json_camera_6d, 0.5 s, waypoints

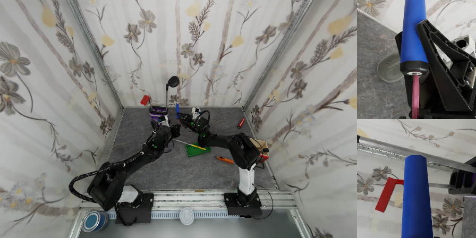R 2 -25 861, -75 -58 31, 6 42 91, 24. L -4 46 819, 49 -46 74, 67 -33 -66, 14. Camera 897, 1 -63 -78
{"right": {"position": [0.002, -0.025, 0.861], "rotation": [0.654, -0.703, 0.280, 0.060, 0.417, 0.907], "gripper": 0.024}, "left": {"position": [-0.004, 0.046, 0.819], "rotation": [-0.550, -0.823, -0.144, 0.673, -0.334, -0.660], "gripper": 0.014}}

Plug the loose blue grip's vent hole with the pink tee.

{"right": {"position": [0.002, -0.025, 0.861], "rotation": [0.655, -0.702, 0.280, 0.060, 0.418, 0.907], "gripper": 0.000}, "left": {"position": [-0.004, 0.042, 0.822], "rotation": [-0.551, -0.822, -0.144, 0.675, -0.337, -0.656], "gripper": 0.000}}
